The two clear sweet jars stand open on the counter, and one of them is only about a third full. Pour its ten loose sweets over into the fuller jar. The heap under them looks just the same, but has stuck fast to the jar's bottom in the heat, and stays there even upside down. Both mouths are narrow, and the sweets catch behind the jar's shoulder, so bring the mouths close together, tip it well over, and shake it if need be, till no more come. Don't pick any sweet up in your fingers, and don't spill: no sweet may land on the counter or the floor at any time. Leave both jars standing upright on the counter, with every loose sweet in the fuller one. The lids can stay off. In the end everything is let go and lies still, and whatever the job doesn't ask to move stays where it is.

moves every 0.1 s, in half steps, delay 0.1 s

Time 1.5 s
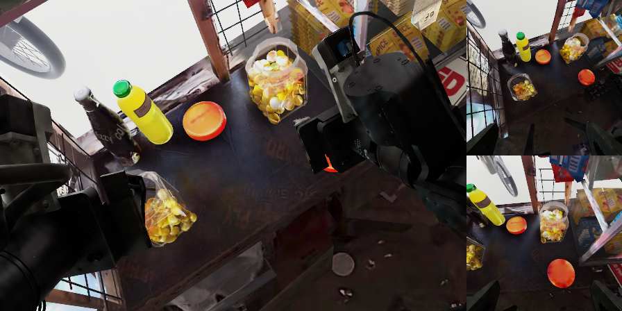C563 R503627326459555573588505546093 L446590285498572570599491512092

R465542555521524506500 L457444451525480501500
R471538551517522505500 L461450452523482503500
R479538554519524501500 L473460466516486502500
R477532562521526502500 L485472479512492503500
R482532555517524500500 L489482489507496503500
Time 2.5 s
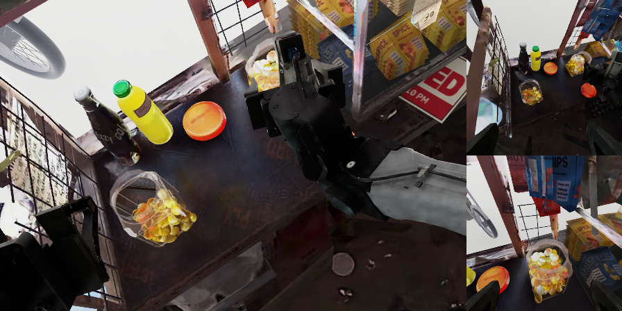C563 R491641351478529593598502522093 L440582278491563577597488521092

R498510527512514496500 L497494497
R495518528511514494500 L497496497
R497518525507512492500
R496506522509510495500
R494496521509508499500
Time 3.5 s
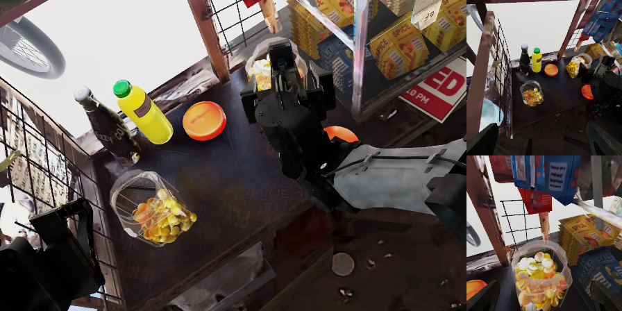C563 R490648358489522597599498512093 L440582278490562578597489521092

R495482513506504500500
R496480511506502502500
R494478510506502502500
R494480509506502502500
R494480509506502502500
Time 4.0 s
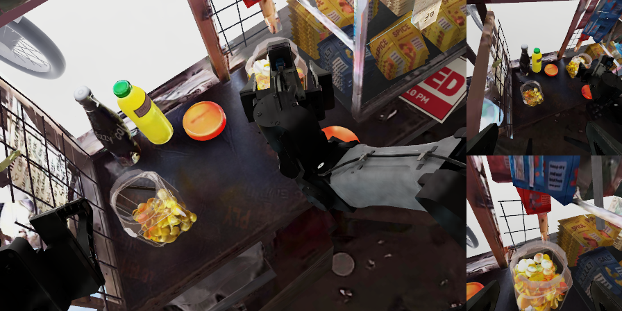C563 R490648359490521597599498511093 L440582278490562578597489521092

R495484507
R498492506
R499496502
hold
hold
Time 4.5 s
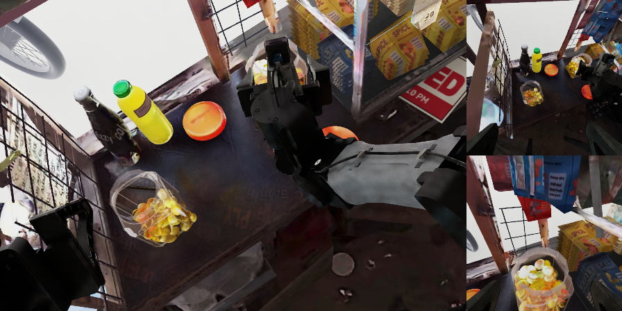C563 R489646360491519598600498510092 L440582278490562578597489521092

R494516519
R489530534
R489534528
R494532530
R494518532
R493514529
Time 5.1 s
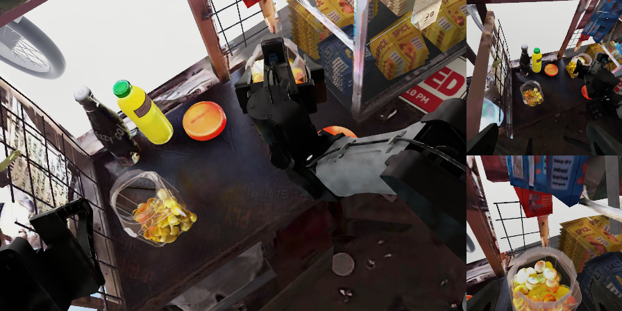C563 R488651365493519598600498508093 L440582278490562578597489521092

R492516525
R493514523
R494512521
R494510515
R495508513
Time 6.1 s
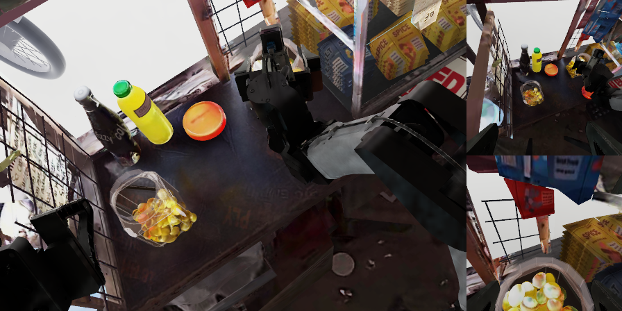C563 R487655373493519598600498508093 L440582278490562578597489521092

R497504503
R497502503
R497504503
R497504503
R499504502
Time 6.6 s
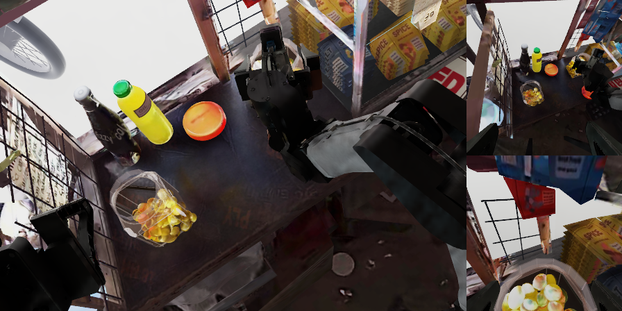C563 R486655373492519598600498509092 L440582278490562578597489521092

hold
hold
hold
hold
hold
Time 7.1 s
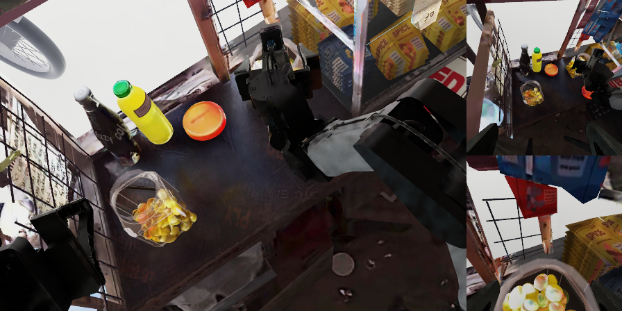C563 R486655374491519598599499510093 L440582278490562578597489521092

R501502498500502500460
R501502498500502500460
R501506498499502497460
R503504499499502497460
R503504499499502497460
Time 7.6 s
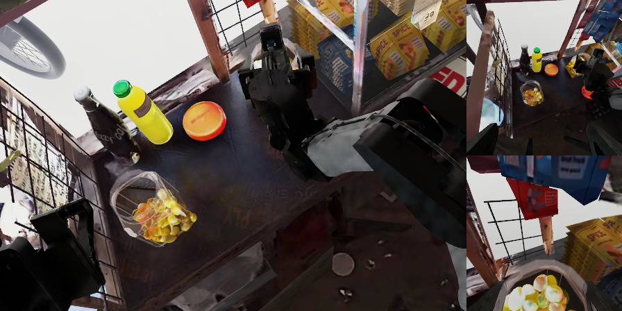C563 R486655374490519598599499510078 L440582278490562578597489521092

R499480487
R495458474
R490448451501498498490
R478440427504490501490
R472438420507486505490
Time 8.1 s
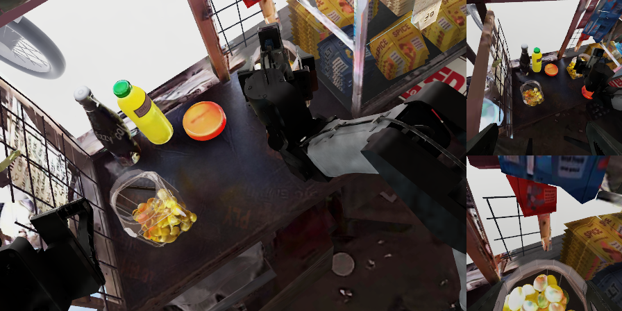C563 R485654369491523597599496511078 L440582278490562578597489521092

R464436417508480507490
R462436418509476510490
R459434413509474510490
R468436435510478513490
R461436437509476514490
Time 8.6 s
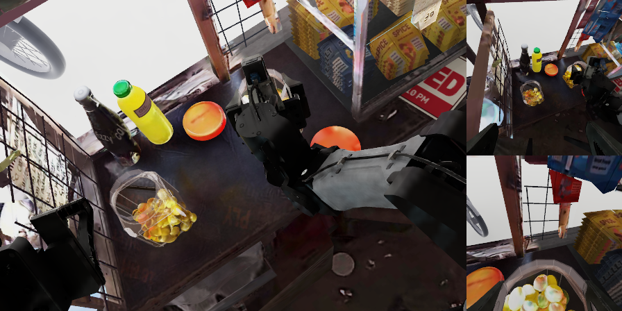C563 R478653354477526594597493525078 L440582278490562578597489521092

R456442433509474514490
R446442418511468515490
R455440435510474517490
R453448440509478516490
R452452442509480514490
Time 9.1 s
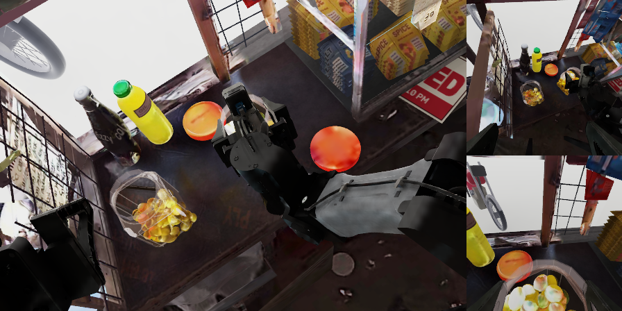C563 R470654343464526590592494539078 L440582278490562578597489521092

R449458439509480514490
R460460450507484514490
R471474465506490513490
R478484474506496511490
R479492477504498510490
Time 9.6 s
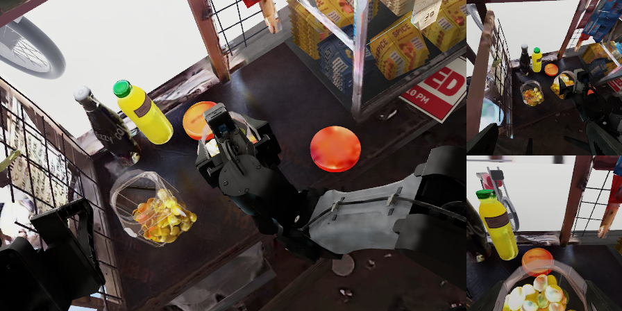C563 R463652335455522586588496547078 L440582278490562578597489521092

R483496478503500508490
R487490484503500510490
R489496485501500507490
R488500487501498507490
R488506487501498507490
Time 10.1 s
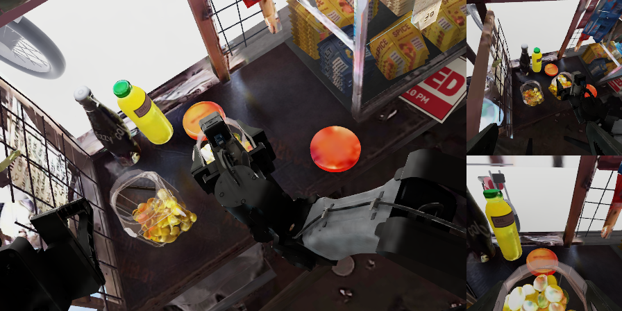C563 R461654334456520587589496546078 L440582278490562578597489521092

R489512485
R491512484
R493510484
R493510484
R493510484498494499490
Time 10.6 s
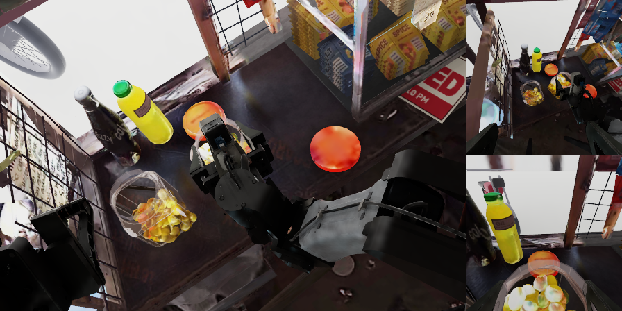C563 R461654334456518588589498545078 L440582278490562578597489521092

R493510484498494499490
R493510484496494499490
R493510484
R494510487
R494510487
R496508490
R496508490
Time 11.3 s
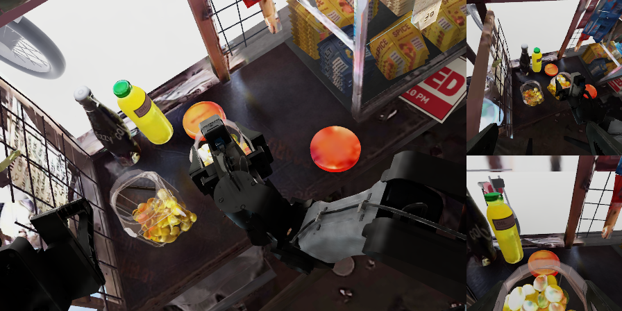C563 R460654333456518588589499545078 L440582278490562578597489521092

R497508492
R497508492
R497508492
R497506492
R498506495
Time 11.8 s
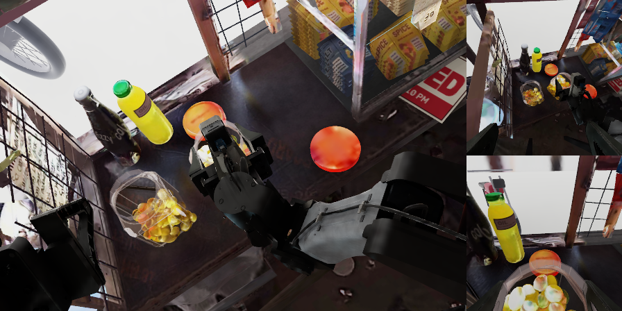C563 R460654333455518588589500546078 L440582278490562578597489521092

R499504497
hold
hold
hold
R500502500500500500515
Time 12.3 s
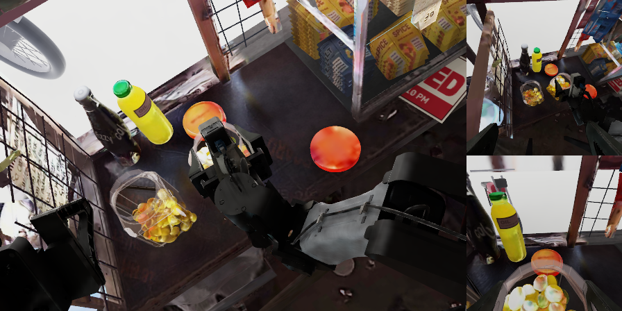C563 R460654332454518587589500547078 L440582278490562578597489521092

R500502500501500498515
R500502500501500498513
R504486512504508506500
R506486513501508507500
R504488512501508507500
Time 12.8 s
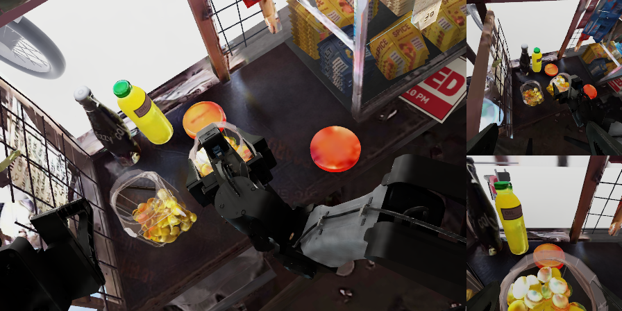C563 R459657330452521585587496550092 L440582278490562578597489521092

R504462510501508507500
R505436509502508505500
R505404498503506508500
R504372489506506513500
R488364471512504520500
R472370457517504526500
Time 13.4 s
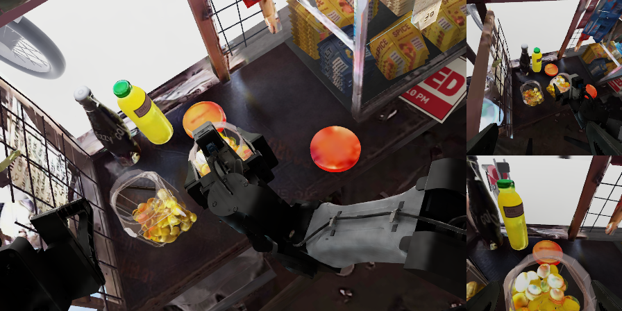C563 R459649327452525584586494551092 L440582278490562578597489521092

R472398452517504522500
R470434456517506517500
R464446462520508521500
R456464463519508516500
R455492463519508507500
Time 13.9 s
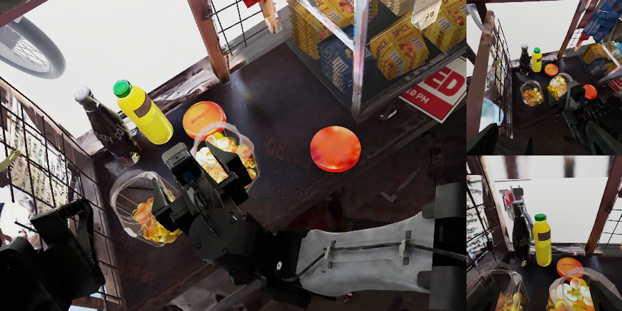C563 R448640314444511582583500556092 L440582278490562578597489521092

R456496465519508507500
R457492468517508507500
R472490483512510503500
R480488490509510504500
R483484493508512507500
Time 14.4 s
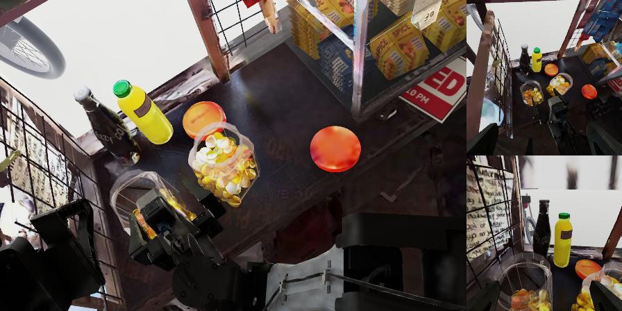C563 R440645305442503582582497558092 L440582278490562578597489521092

R482488491508510507500
R486492492507510505500
R489488496507510505500
R492484499504510506500
R492484499504508506500
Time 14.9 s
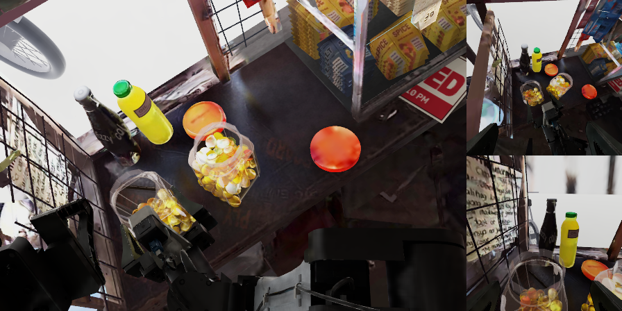C563 R436648302442500582582497558092 L440582278490562578597489521092

R492482499504508506500
R490484498504508506500
R491482501504508506500
R496480505502508505500
R501478509502510505500
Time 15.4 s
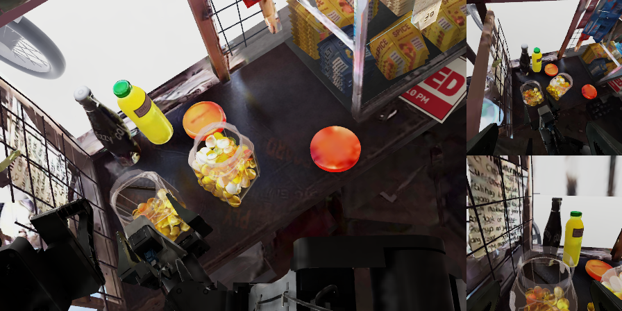C563 R434649300442499581581496558092 L440582278490562578597489521092

R501476509501510507500
R501476509501510507500
R501478509501508507500
R501482507502506505500
R502490505
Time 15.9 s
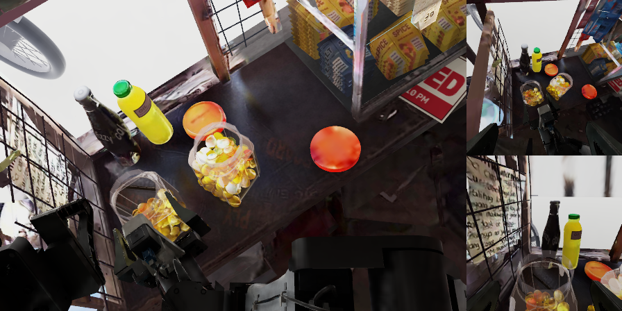C563 R434647301444496583583498556092 L440582278490562578597489521092

R501494503
hold
hold
hold
R485506516500502500500
R471514529
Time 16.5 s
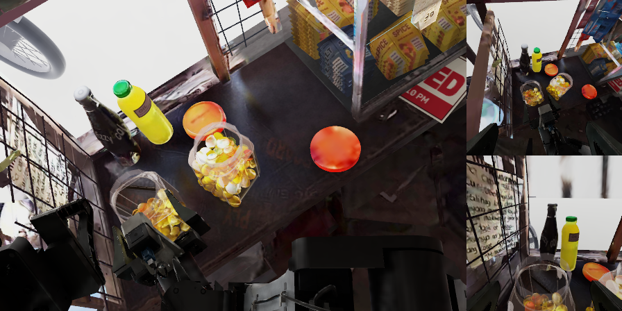C563 R433646301445496584584498555092 L440582278490562578597489521092

R476514529
R484520535
R485518537
R486516531
R486518529
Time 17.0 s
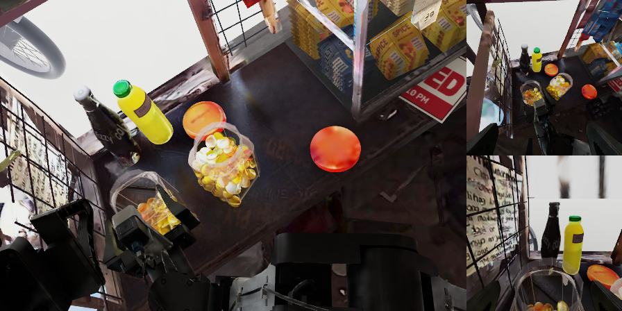C563 R429648306447495585585499553092 L440582278490562578597489521092

R485516526
R487516527
R492514520
R492514520
R490514520
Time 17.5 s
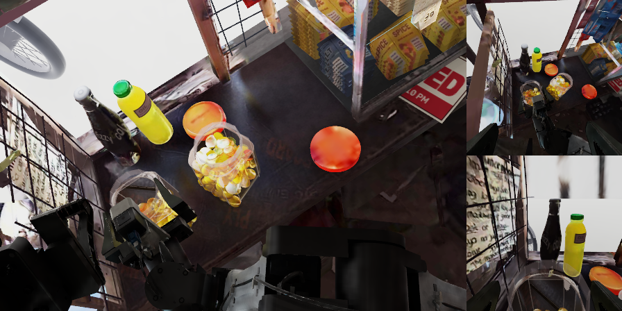C563 R427650308447495585585498553092 L440582278490562578597489521092

R490516524
R490516524
R492514520
R496510516
R497508512
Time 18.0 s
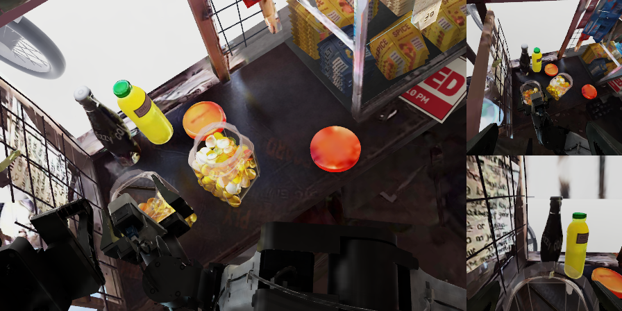C563 R426651310447495584585498553092 L440582278490562578597489521092

R499508513
R499508513
R499508513
R501506509
R499504504
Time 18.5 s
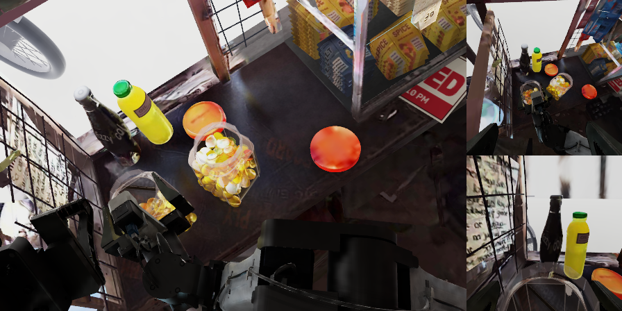C563 R426652312446496584584497554092 L440582278490562578597489521092

R498504499
hold
hold
hold
hold
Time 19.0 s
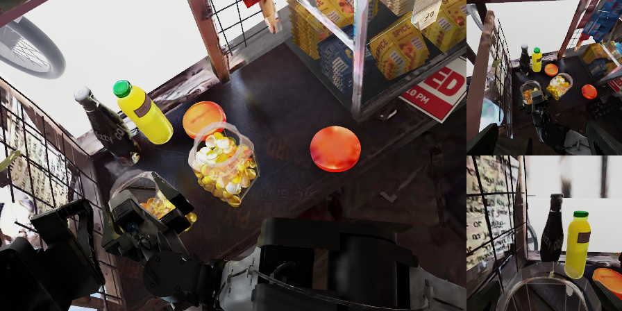C563 R426652312446496584584498554092 L440582278490562578597489521092

R502500501500502500460
R502500501500502500460
R502502501500502500460
R502502501501502498460
R502502501501502498460
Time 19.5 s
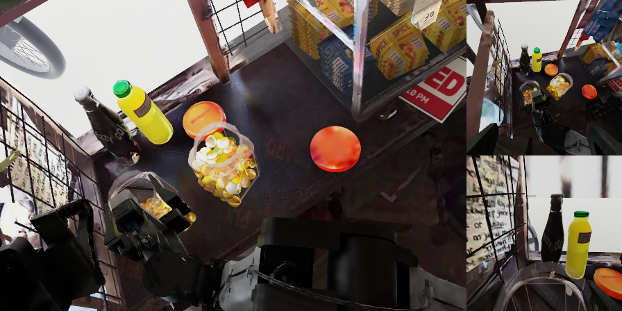C563 R425652311445496584584499555081 L440582278490562578597489521092

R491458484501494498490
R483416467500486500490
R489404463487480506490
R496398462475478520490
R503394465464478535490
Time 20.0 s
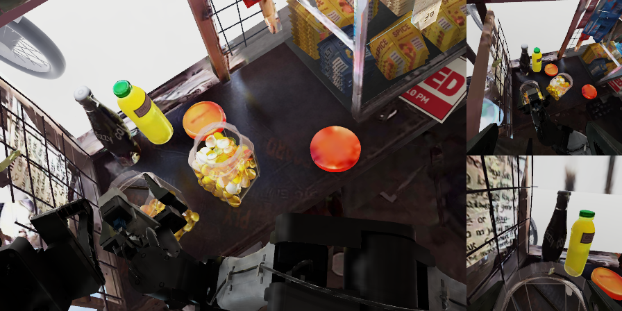C563 R424650310443508581581492558081 L440582278490562578597489521092

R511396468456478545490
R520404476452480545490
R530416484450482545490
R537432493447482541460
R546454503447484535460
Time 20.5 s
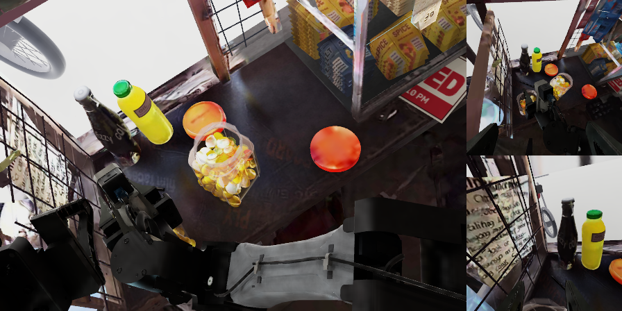C563 R427638307434517573575520564040 L440582278490562578597489521092

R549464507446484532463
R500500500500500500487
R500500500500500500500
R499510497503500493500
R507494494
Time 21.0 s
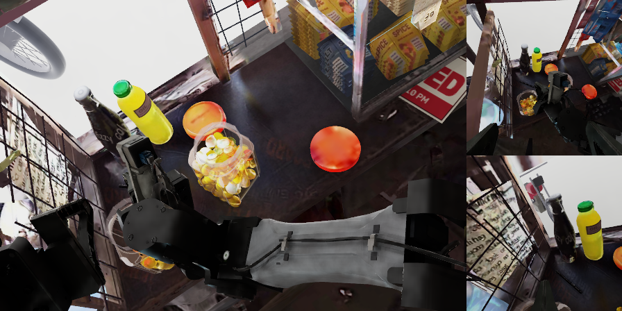C563 R431638311431525568572535560000 L440582278490562578597489521092

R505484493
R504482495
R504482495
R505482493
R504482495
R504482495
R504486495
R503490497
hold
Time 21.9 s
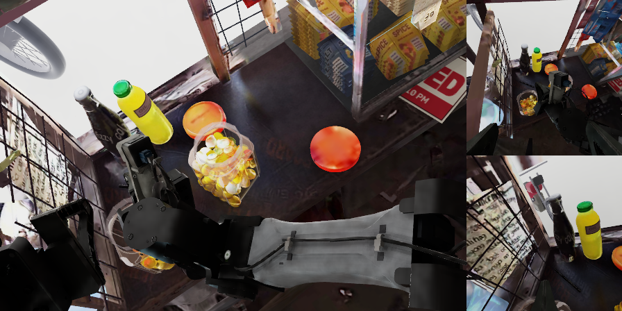C563 R431636310431524568572535560000 L440582278490562578597489521092

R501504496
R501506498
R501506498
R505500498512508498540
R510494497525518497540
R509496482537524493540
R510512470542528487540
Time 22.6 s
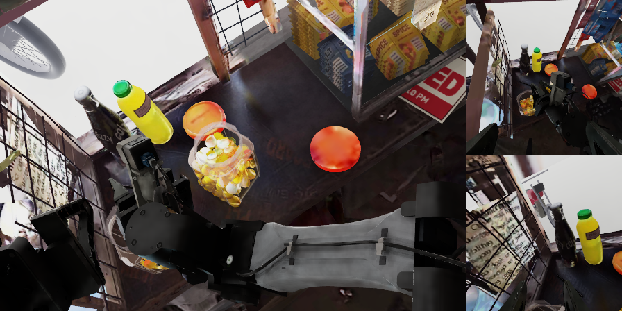C563 R432630309432514572572535560048 L440582278490562578597489521092

R510546454544528477540
R509570450540526469524
R511572457534524464509
R511566468529522466500
R511556477523520470500
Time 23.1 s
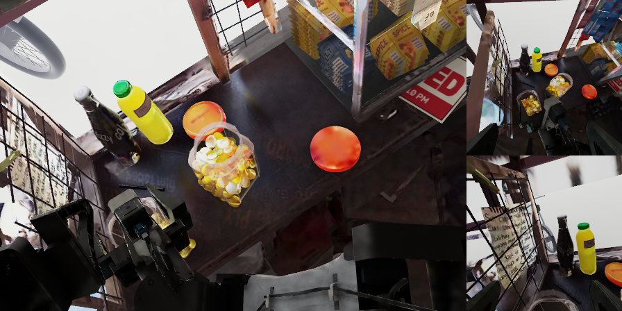C563 R432633298440498580579519559091 L440582278490562578597489521092

R509558478519516473500
R508556480516512476500
R505552483513510477500
R504550484511510478500
R501546486510508480500
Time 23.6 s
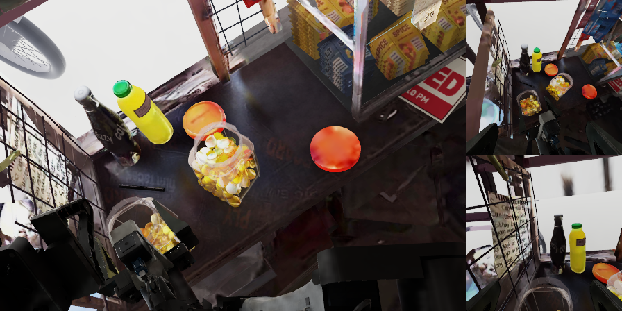C563 R433637294445495583583508555091 L440582278490562578597489521092

R502546484509508482500
R500544483509506482500
R501544487507506483500
R499540491506504485500
R500536496505504487500
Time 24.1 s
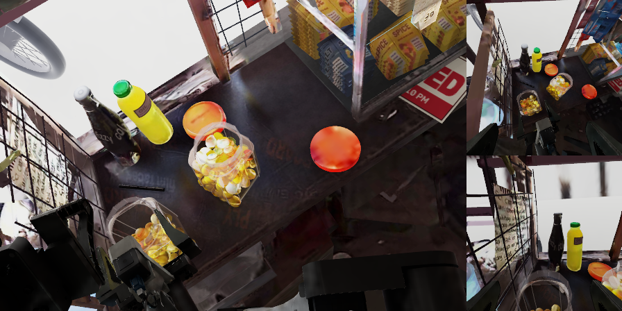C563 R433639291447494584584504554091 L440582278490562578597489521092

R500534496503504488500
R500536496503502488500
R498534495503502488500
R497530497502502490500
R499516497
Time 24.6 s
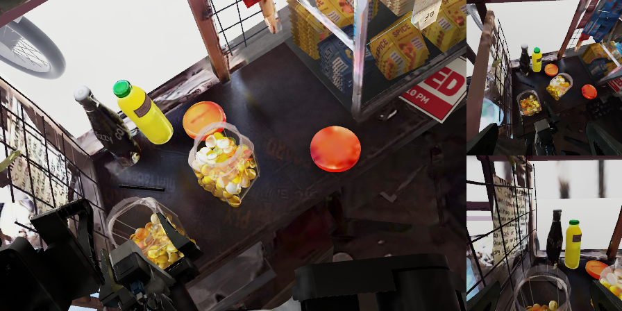C563 R433643291447495585585499553091 L440582278490562578597489521092

R500504500
hold
hold
R489516506
R479532515
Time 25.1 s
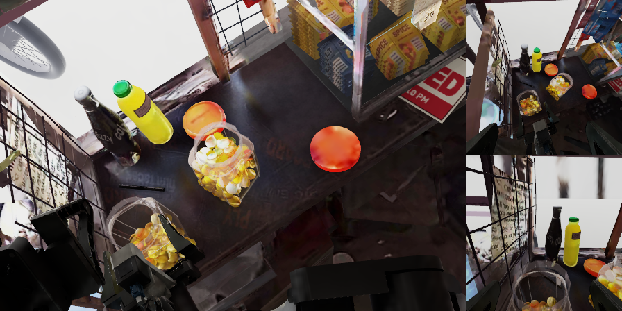C563 R433644291448496585585498552091 L440582278490562578597489521092

R480528513
R475512525
R473494530498500510500
R475490531500500511500
R479494532499500508500
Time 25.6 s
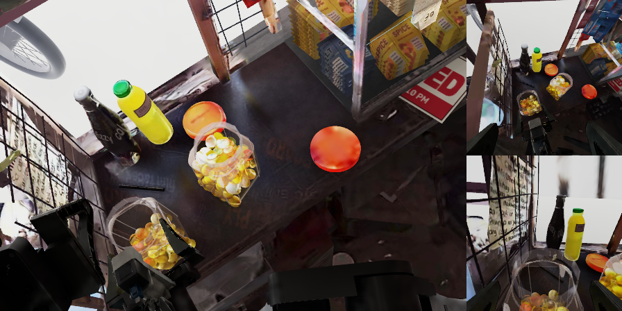C563 R431651293448497585585495552091 L440582278490562578597489521092

R477494530499498508500
R477492530499498508500
R481490525499498508500
R482492523499498508500
R480492522499498508500
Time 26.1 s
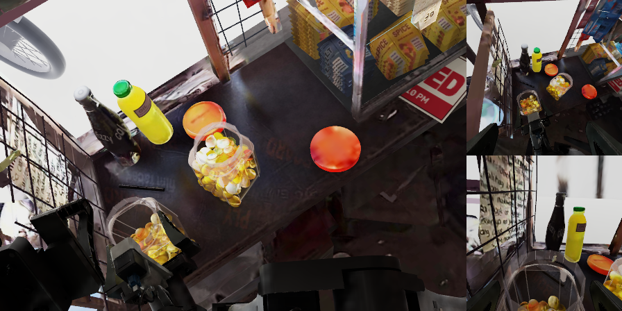C563 R429653296448497586586495552091 L440582278490562578597489521092

R479492526499498508500
R480492529499498508500
R484488524499498508500
R486488518499498508500
R488486515499498508500
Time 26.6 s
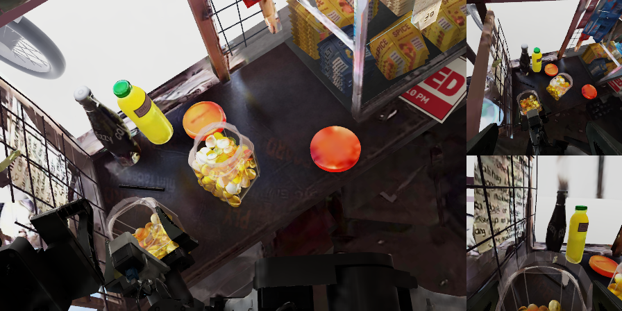C563 R428654298448497585585495552091 L440582278490562578597489521092

R488486515499498508500
R488484515499498508500
R488486515499500508500
R491488512499500508500
R495494507
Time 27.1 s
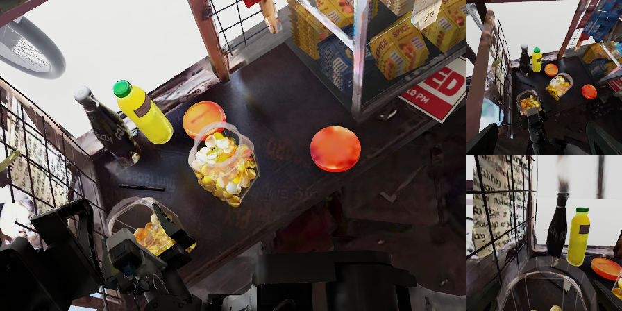C563 R426653299448496585585497552091 L440582278490562578597489521092

hold
hold
hold
hold
hold
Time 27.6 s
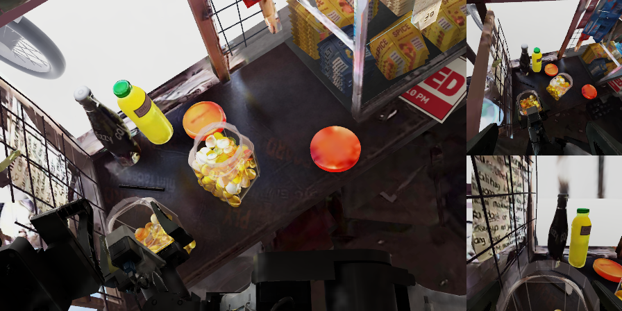C563 R426652299448495585585498552091 L440582278490562578597489521092

hold
R500500500500500500460
R500500500500500500460
R502502501499500497460
R502500501501500498460
R502500501501500498460
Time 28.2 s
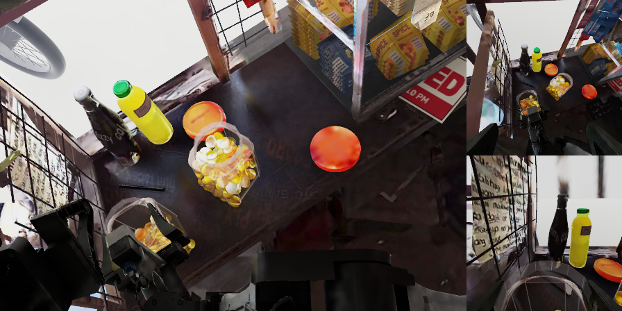C563 R426652299447495585585499553081 L440582278490562578597489521092

R521460502501490498490
R539420505501480498490
R556408505488474504490
R558402506476474516490
R548408500462476530490
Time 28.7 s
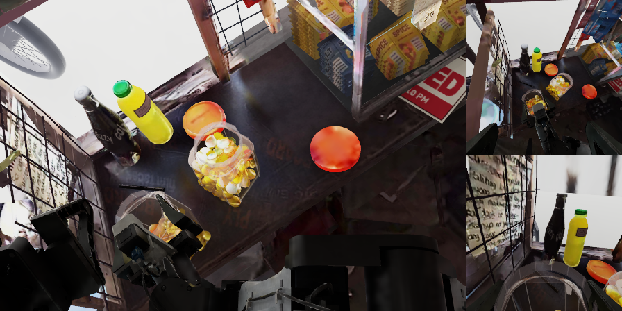C563 R432649301441503581581493559081 L440582278490562578597489521092

R543422495454478535490
R540436497449480536490
R539442498448482538490
R539442500448484539490
R539444500447484537490
